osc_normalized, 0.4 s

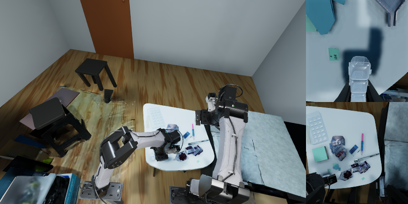R 275 -274 306, 43 2 -90, -1 -100 -3, 92. L 192 -67 20, 0 1 -100, -97 -24 0, 22. Camera -122 -19 881, 65 1 -76, 5 -100 3

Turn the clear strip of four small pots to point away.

[0.000, 0.000, 0.000, 0.000, 0.000, 0.000, -1.00, 0.001, 0.002, 0.107, 0.000, 0.000, 0.000, 0.57]
